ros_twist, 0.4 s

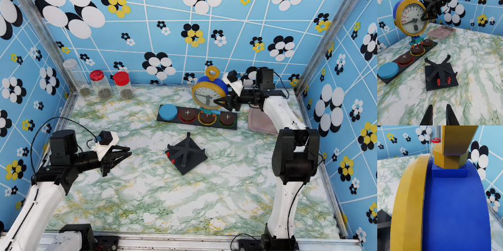R 523 -143 194, 32 88 -35, 94 -34 0, 57. L 254 172 215, 44 -84 -33, -89 -46 0, 15. Camera -93 -31 884, 56 1 -83, 2 -100 1

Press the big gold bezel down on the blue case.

right_twist: {linear: {x: 0.000, y: -0.001, z: -0.003}, angular: {x: 0.00, y: 0.00, z: 0.00}}
right_gripper: {position: 0.017}
left_twist: {linear: {x: 0.000, y: 0.000, z: 0.000}, angular: {x: 0.00, y: 0.00, z: 0.00}}
left_gripper: {position: 0.015}
